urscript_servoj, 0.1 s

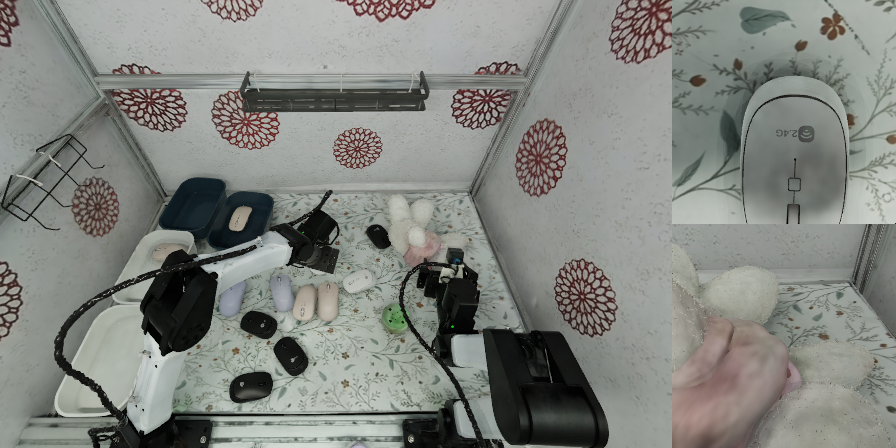R joints -4 86 13 55 7 -2, 361 -346 123, 95 -18 -24, -17 -98 7, 91. L joints -40 128 99 -37 -12 -21, 424 -9 64, 45 -12 -89, -29 -96 -2, 84. Camera -59 -62 796, 64 0 -77, -1 -100 0
servoj([-0.0622, 1.4926, 0.2334, 0.9552, 0.1204, -0.0304]) # right
rq_move(0) # right
servoj([-0.6896, 2.2360, 1.7357, -0.6396, -0.2048, -0.3626]) # left
rq_move(19) # left

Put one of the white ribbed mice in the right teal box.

servoj([-0.6786, 2.2772, 1.7571, -0.5709, -0.1868, -0.3312]) # left
rq_move(18) # left
